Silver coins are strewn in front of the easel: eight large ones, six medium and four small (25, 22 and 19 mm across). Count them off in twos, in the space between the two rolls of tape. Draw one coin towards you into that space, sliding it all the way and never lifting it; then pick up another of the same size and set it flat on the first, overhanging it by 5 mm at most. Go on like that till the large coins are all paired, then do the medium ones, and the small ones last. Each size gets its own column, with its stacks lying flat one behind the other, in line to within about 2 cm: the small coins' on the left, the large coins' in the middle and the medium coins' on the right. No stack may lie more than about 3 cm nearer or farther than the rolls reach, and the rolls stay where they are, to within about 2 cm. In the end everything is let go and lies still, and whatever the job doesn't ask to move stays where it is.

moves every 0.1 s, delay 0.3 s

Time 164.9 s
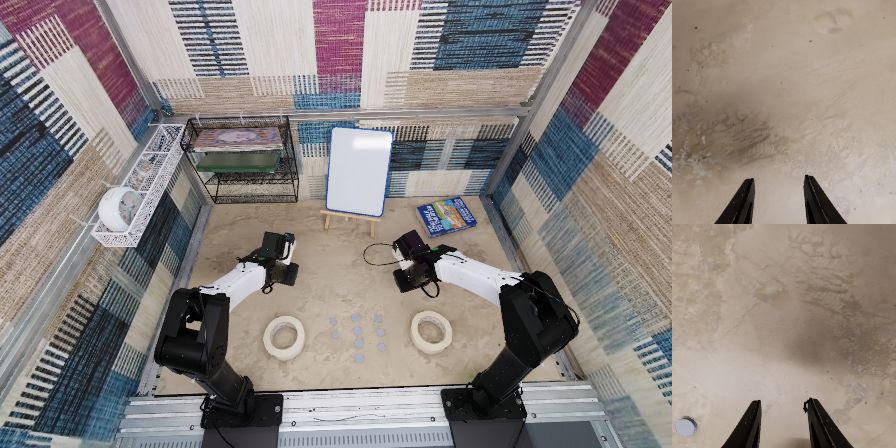C551 R547711363488595528594501535030 L456710372512587547596501473037

R496492501504499504500
R496493501503499503500
R496496501502499502500
R498499500
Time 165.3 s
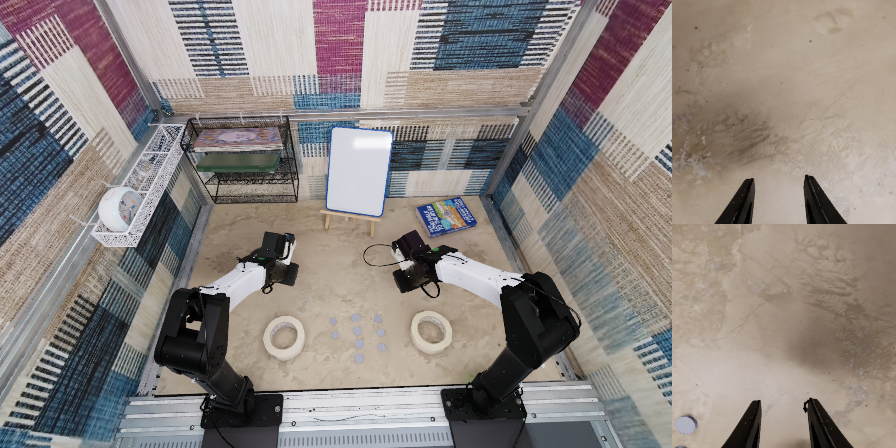C551 R547710363487595529593501537030 L456710372512587547596501473037

hold
hold
hold
hold
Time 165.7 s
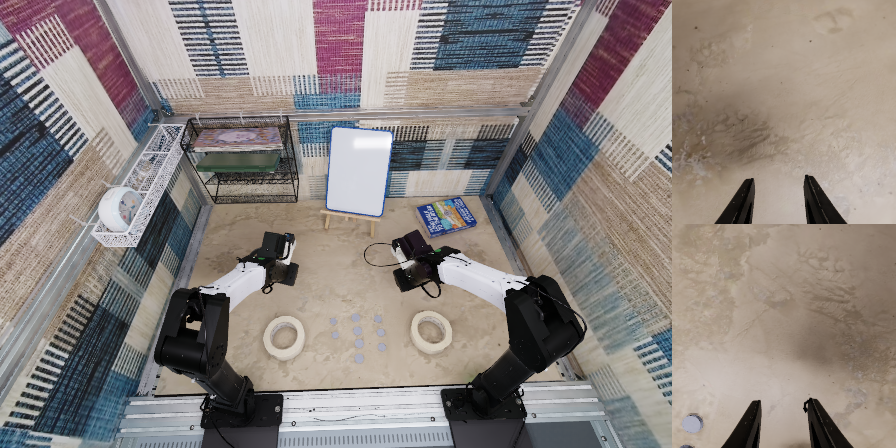C551 R546709364485594531593502537030 L456710372512587547596501473037

hold
hold
hold
hold
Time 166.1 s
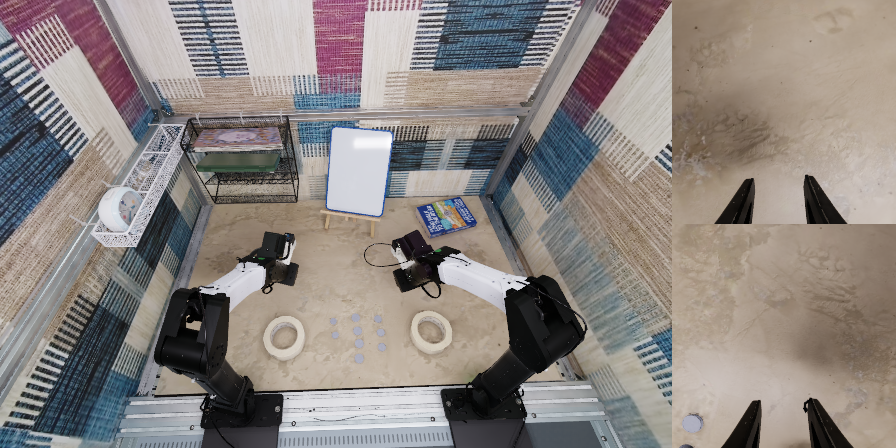C551 R546709364485594531593502537030 L456710372512587547596501473037

hold
hold
hold
hold
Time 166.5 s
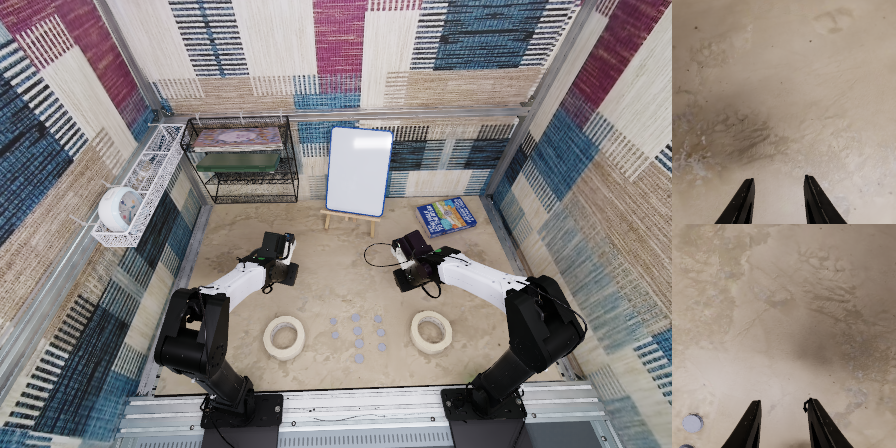C551 R546709364485594531593502537030 L456710372512587547596501473037

hold
hold
hold
hold
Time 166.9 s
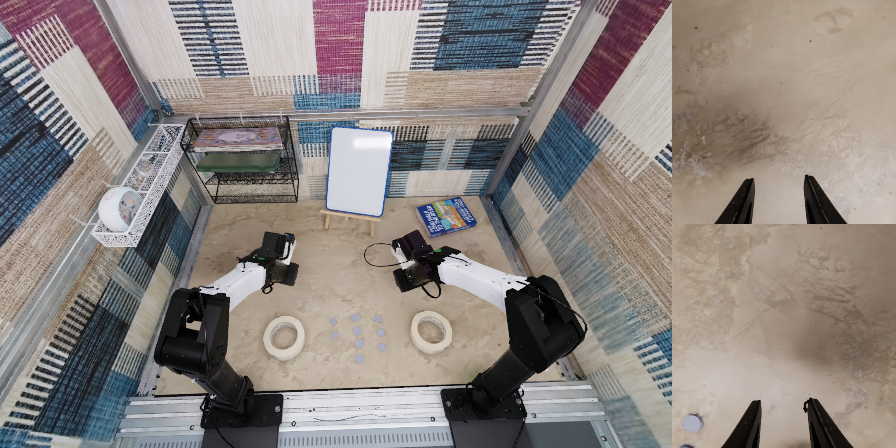C551 R546709364485594531593502537030 L456710372512587547596501473037

done
